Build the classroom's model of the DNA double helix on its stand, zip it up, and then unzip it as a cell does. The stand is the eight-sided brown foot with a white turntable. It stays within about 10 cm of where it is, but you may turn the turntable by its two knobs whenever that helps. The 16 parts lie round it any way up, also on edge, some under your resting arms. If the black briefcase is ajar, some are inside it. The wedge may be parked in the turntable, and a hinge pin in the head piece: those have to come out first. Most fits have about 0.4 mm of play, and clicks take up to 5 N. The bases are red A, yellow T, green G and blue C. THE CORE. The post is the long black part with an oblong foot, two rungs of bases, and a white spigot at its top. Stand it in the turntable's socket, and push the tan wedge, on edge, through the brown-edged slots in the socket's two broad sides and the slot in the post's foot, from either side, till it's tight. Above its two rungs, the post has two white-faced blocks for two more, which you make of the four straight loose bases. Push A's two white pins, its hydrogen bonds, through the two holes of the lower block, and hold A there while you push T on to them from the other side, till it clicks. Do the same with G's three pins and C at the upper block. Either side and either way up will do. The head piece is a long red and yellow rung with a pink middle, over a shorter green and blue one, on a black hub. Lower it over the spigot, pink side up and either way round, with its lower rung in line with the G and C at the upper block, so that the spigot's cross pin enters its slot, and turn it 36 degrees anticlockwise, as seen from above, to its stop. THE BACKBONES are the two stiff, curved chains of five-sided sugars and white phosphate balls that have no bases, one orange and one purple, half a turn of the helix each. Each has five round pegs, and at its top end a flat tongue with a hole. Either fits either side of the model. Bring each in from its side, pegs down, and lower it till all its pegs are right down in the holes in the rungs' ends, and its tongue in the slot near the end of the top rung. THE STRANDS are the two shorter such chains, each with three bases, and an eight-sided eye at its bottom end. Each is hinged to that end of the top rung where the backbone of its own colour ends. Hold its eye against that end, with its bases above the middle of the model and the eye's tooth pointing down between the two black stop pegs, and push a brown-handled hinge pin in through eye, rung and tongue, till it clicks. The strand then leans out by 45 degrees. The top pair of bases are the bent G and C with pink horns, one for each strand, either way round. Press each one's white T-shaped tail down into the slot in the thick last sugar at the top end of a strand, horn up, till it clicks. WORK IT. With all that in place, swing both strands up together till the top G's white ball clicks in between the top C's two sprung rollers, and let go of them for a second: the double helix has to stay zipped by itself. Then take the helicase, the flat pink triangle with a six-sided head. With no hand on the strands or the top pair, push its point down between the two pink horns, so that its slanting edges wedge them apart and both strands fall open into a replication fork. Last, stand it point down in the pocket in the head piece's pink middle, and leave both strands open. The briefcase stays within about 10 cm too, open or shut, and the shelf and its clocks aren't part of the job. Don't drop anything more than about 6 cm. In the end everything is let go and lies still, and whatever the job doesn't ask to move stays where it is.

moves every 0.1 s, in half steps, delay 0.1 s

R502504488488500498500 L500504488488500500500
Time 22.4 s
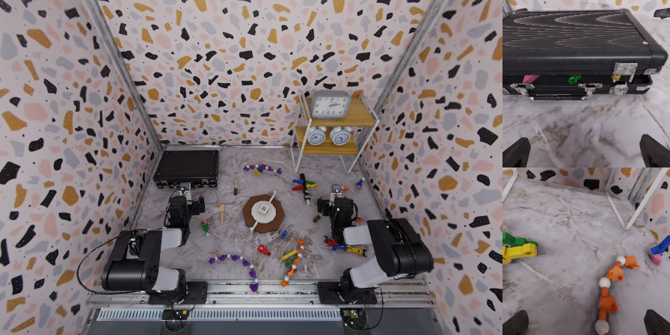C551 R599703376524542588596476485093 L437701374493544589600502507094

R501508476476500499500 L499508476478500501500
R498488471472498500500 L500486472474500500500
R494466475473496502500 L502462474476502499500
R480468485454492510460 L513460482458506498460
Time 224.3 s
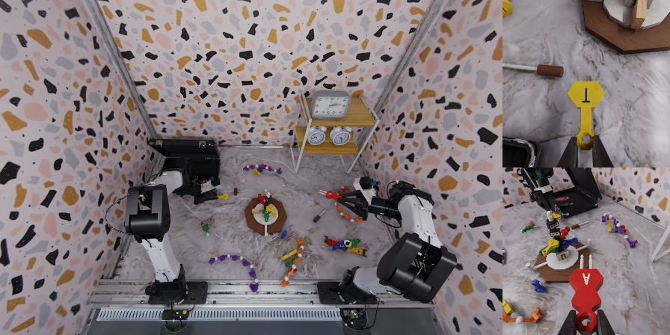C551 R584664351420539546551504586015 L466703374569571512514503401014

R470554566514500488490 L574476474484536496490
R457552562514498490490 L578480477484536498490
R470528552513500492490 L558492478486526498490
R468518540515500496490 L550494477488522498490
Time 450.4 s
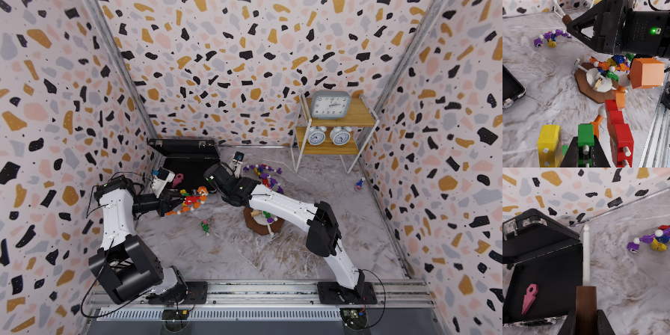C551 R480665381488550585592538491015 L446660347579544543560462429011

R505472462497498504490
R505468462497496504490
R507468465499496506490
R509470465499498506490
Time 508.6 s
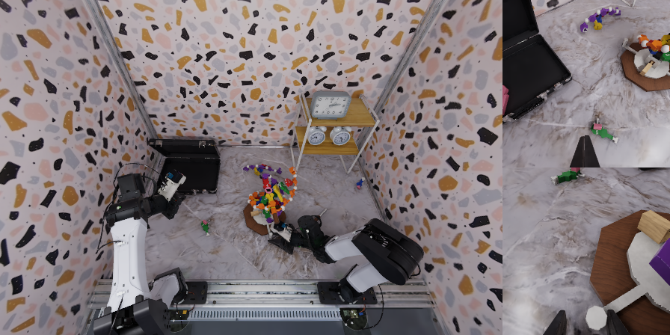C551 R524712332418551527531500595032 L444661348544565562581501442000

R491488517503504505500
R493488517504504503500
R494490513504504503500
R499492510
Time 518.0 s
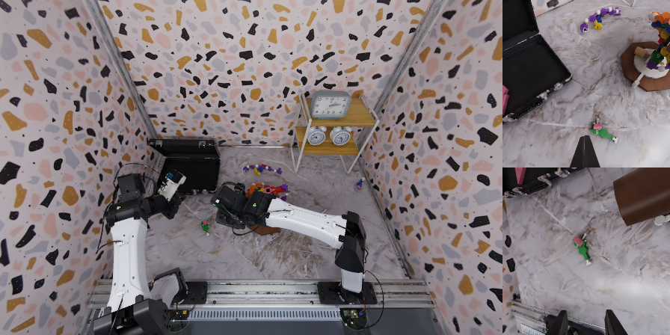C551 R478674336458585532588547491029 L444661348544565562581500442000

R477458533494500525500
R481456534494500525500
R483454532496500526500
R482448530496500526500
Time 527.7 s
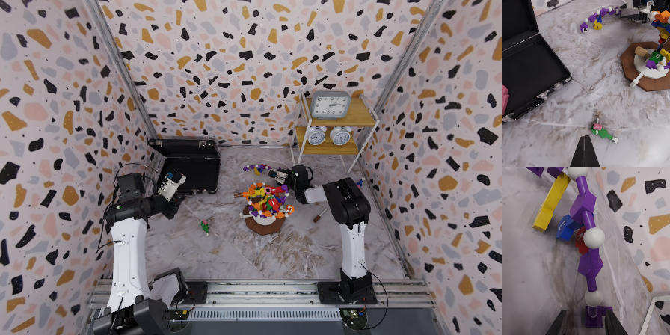C551 R538711417455543578540432561029 L444661348544565562581500441000

R485504522
R485506518
R487508518498500502500
R487506518
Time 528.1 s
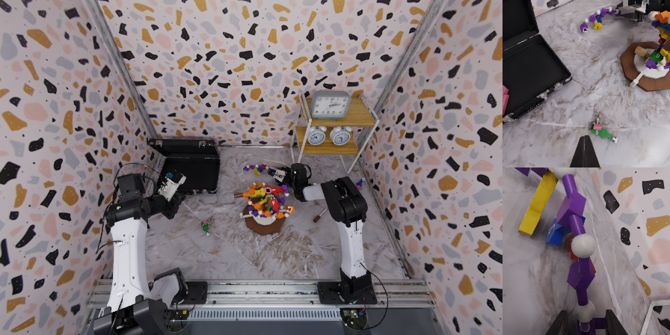C551 R537711420455542579540431560029 L444661348544565562581500441000

R488502516
R488500510
R489498506
R491498505
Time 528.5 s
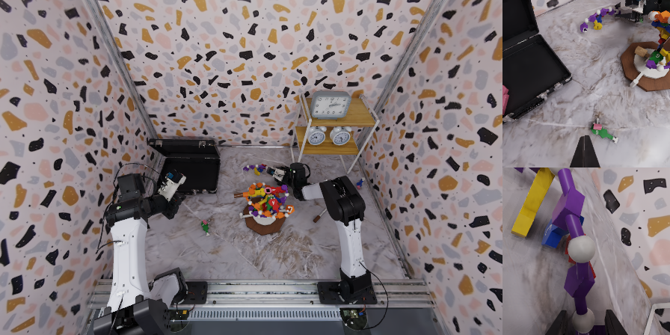C551 R536712421455542579540431560029 L444661348544565562581500441000

R491498505
R491498505
R493500503
R494502501
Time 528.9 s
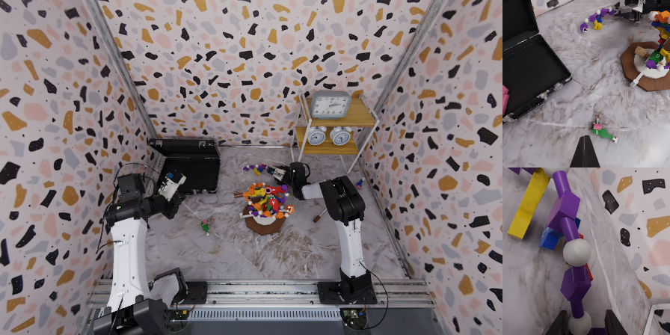C551 R536711422455542579541431560029 L444661348544565562581500441000

R496504499
R496502499
R496500499
R496498499
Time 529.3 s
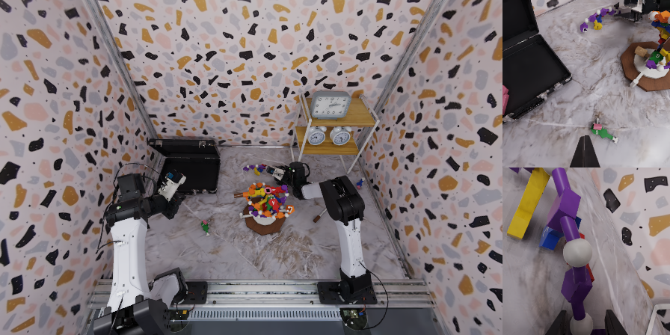C551 R536712422455543578541432561029 L444661348544565562581500441000

hold
hold
hold
hold
R500498500502500500471
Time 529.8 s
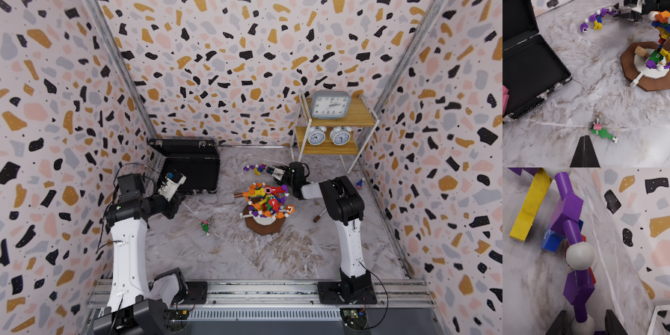C551 R535712422455543578541432561029 L444661348544565562581500441000

R500498500502500500471
R500498500502500500485
R500498500502500500486
R500498500502500500486
R500488498498500500490
R503480494496500497490
R503464496
R500446498498500498490
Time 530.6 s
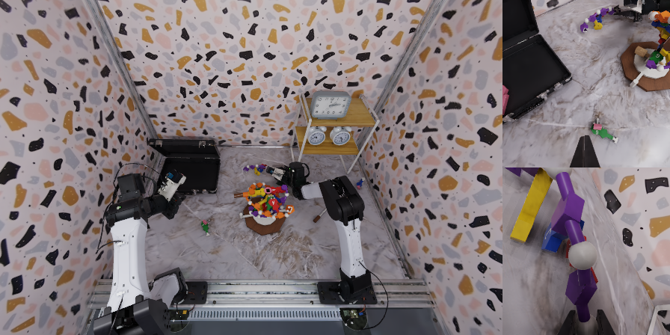C551 R535712422455543578541433561015 L444661348544565562581500441000

R500430498502500500490
R500414502
R497416504508498503490
R497424506510498503490
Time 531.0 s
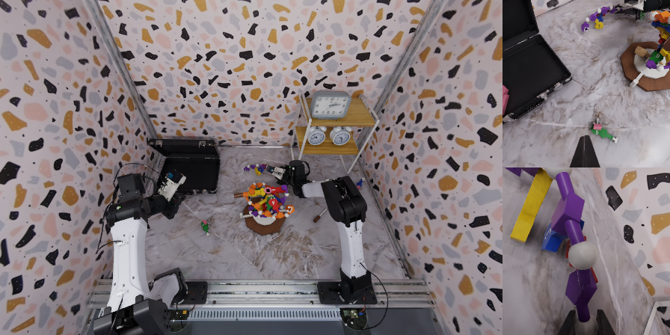C551 R536710421457547577541434563015 L444661348544565562581500441000

R497434506510498503490
R497444506510498503490
R497444506510498503490
R497442506510498503490
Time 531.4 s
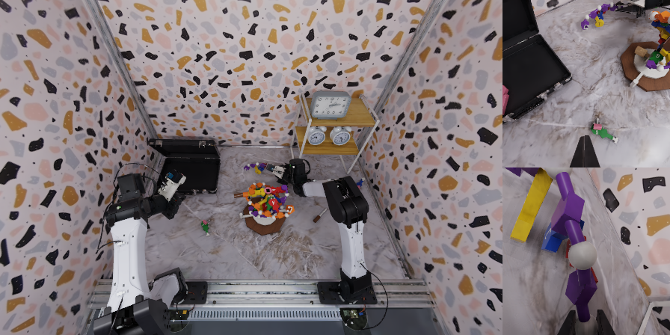C551 R536708421457547577541434563015 L444661348544565562581500441000

R497446506510498503490
R497456506510498503490
R497478504
hold
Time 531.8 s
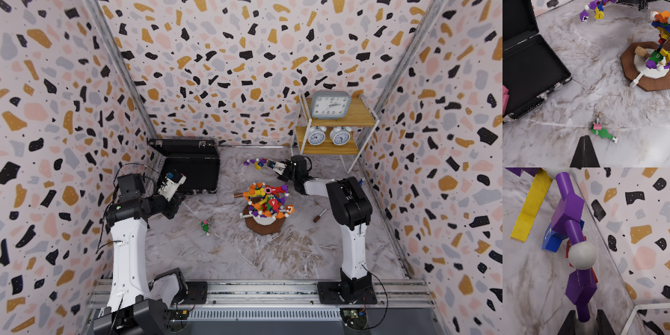C551 R536700422456543579542432560015 L444661348544565562581500441000

R500508500
R500508500
R500508500
R500508500
R500508500
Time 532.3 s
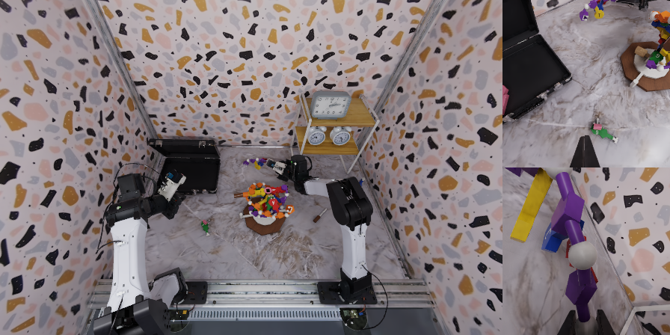C551 R535700422455542579541432560015 L444661348544565562581500441000

R500510500
R502510498
R502512498
R500512498
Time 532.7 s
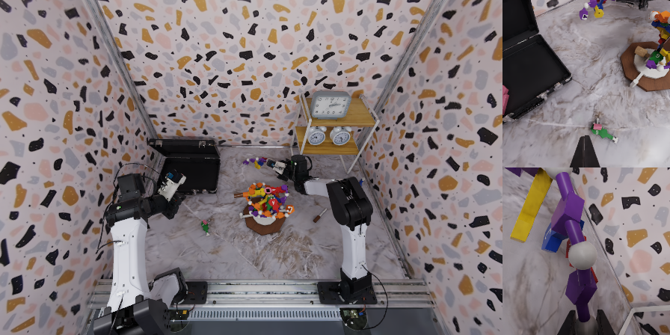C551 R535699422455541579542431560015 L444661348544565562581500441000

R500512498
R479508477471492520490 L499468548533516513523
R458502457443484542490 L500434597565532526523
R447468446427480558490 L509414633586544533515
R444424443424480568490 L521400647596552538500
R454388439424482568490 L536390641599552539500
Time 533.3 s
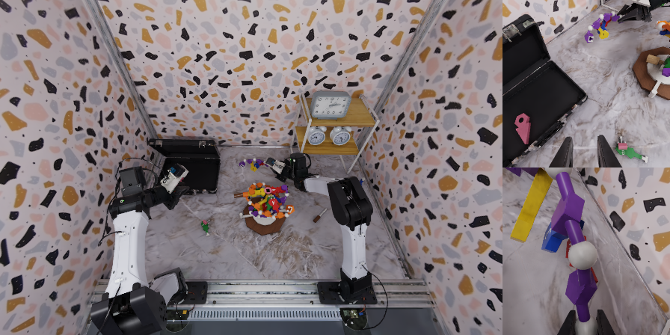C551 R529700418442548565547454575015 L445657360548554569572521434023

R463362432424484568490 L544386632601552539500
R473346423422484564490 L554390617603550539500
R476344414420484561490 L559394606604548537500
R484348415428484552490 L568402589604546535500
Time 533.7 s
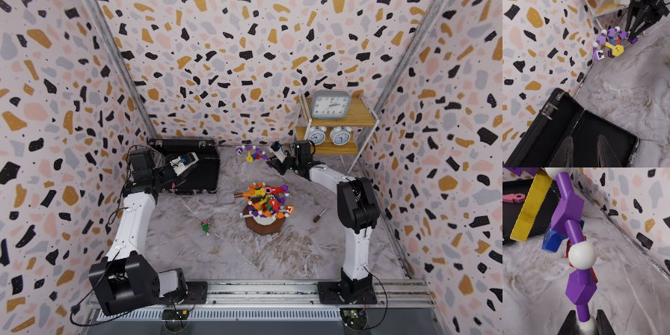C551 R523681412423544545549496587015 L452646380560532573548559435023

R492354418435484545490 L573404579604544535500
R500372431450486535490 L578410564604542533500
R506388442462488527490 L581414552607540532500
R509412451471492518490 L586426535607538530500
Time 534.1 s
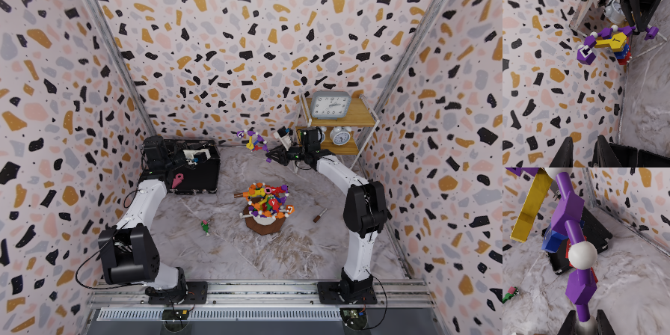C551 R521661404412536530541528587015 L464638393574511567524588460023

R508426459478494515490 L587434525607536528500
R507446465484496510490 L589446511608534524500
R508456473491496507490 L589454503606532521500
R509462479495498503490 L586472494596528518500
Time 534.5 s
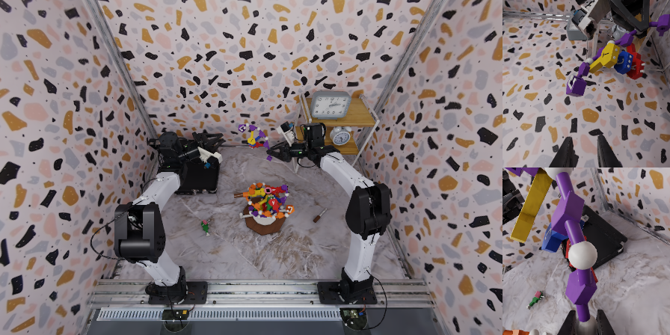C551 R521654401409533524536539585015 L480633397587491548507600507023

R509464483 L582486492587526513500
R508464485 L568498492570520508500
R508464485 L555506494552514505500
R508466487 L539504496538508501500
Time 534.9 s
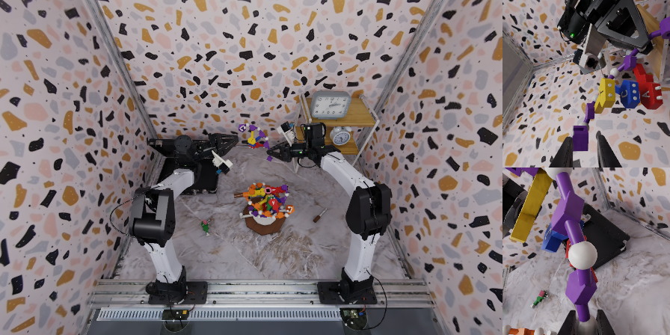C551 R521653400409533524536541584015 L492635396594483529504592539023

R505474491 L531500498530506500500
R503488494 L518496503522502499500
R500504498 L509498505512500498500
R500512502 L505498507506498499500
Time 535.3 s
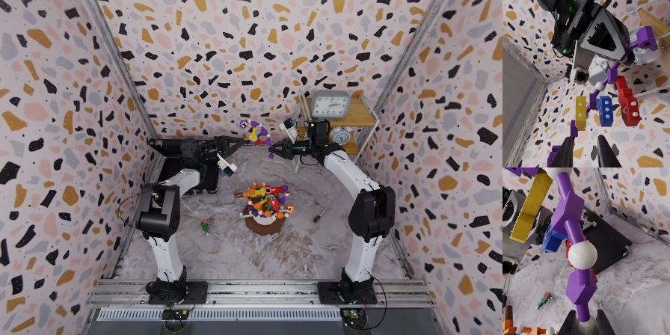C551 R522648398408531524535539585015 L496636395595481524505587549023

R500512502 L503498508
R500510502 L505500511
R500510502 L505500511
R500510502 L503500510
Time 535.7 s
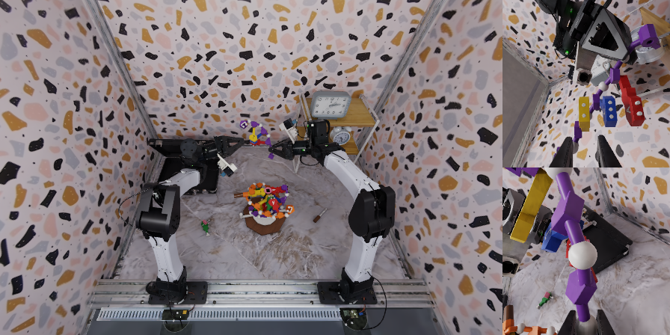C551 R522648398408531524535540585015 L496635394595480523505586551023

R499510504 L501504510
R500510502 L499502510
R500510502 L499500508
R500510502 L499498504
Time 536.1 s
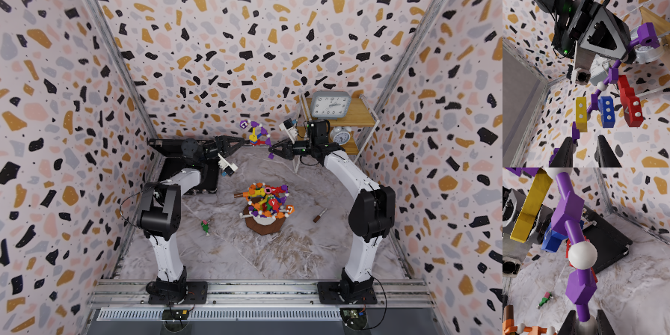C551 R522648398408531524535540585015 L496635395595480523505586551023

R500508502
R499508504
R499506504
R499506504
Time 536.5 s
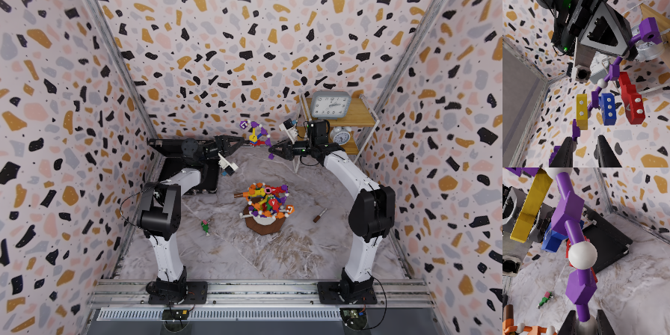C551 R522649398408532523535540585015 L496635396595480524505586550023

R499506504
R500506502
R500506502
R500506502
R500504502
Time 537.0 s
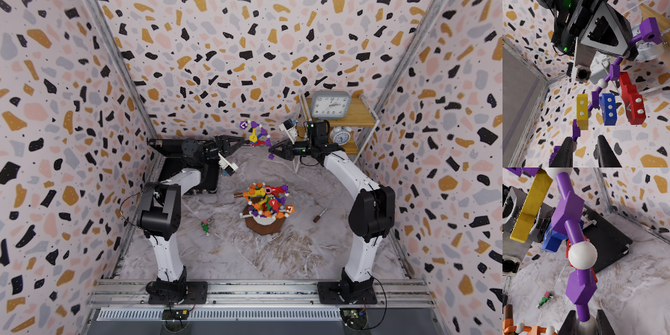C551 R522649398408532523535540585015 L496635396595480524505586550023

hold
hold
hold
hold
hold
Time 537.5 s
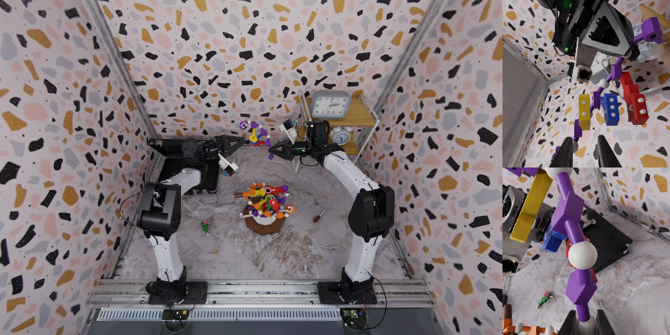C551 R522649398408532523535540584015 L496635396595480524505586550023

hold
L511500506500498500500
L525500512498496500500
L523500511
L523496511
L517496510
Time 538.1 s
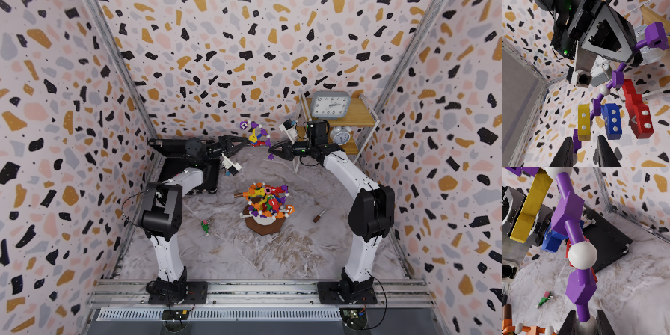C551 R522650398408532523535540584015 L500635396595480524505587550023

L517494510500498498500
L519494509
L515494508
L515500508
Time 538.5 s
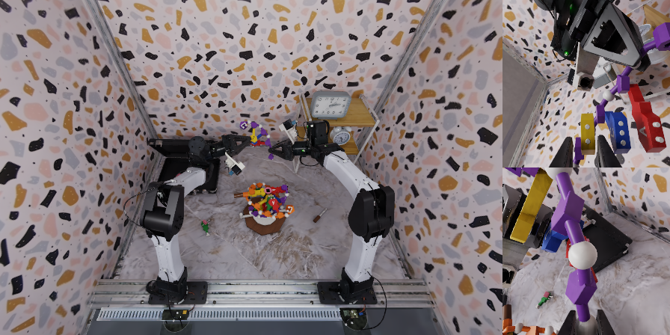C551 R522650399408532524536540584015 L503634396595480524506586550023

L515500508500500500500
L513500508
L509500509
L503504508
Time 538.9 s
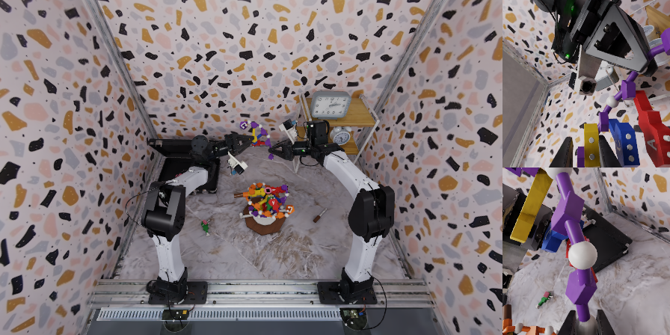C551 R522650399408532524536540584015 L506633396595480523506586551023

L501506508
L499504508
L499504508
L499504508
L499502506
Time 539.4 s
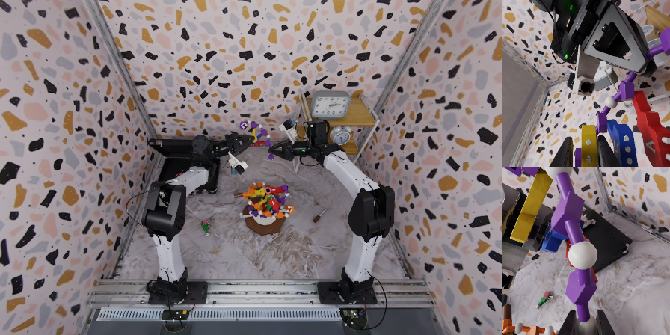C551 R522650399408532524536540584015 L506634396595480524506586550023

hold
hold
hold
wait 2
L498500500500500498478
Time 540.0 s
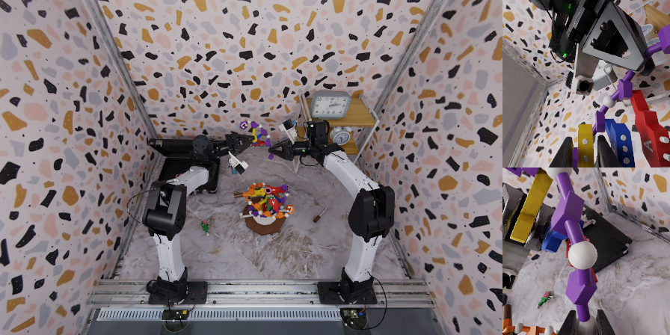C551 R522650399408532524536540584015 L506634397595480524506586550023

L498498500500500498478
L498500500500500498490
L498500500500500500490
L500500500502500500490
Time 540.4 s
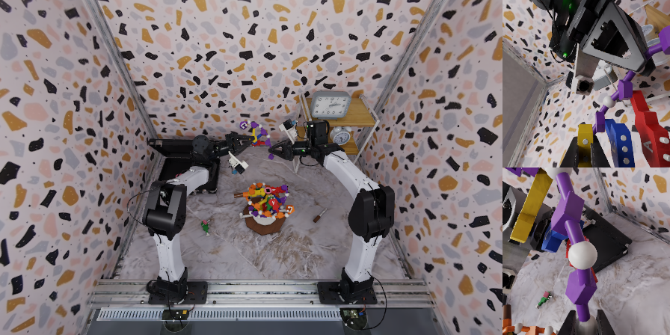C551 R522649399408532524536540585015 L506634397595479524506586550011

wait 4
R500500500498500502516
R500500500498500502516
R500500500498500500514
L500496498
